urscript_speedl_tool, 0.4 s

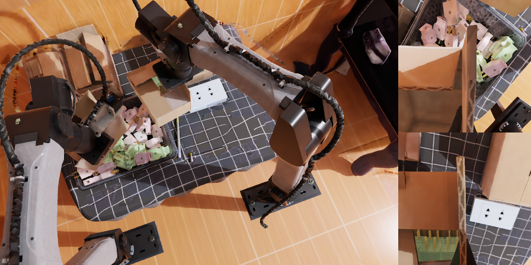R -60 638 350, -15 97 18, 84 3 54, 2. L -226 645 185, 15 97 19, 82 -2 -57, 3. Camera 808, 0 95 31, 100 0 0

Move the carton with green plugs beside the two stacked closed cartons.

speedl(in_tool([0.120, -0.019, 0.024, -0.10, 0.01, 0.41]), a=5) # right
rq_move(255) # right
speedl(in_tool([0.000, 0.000, 0.000, 0.00, 0.00, 0.00]), a=5) # left
rq_move(251) # left
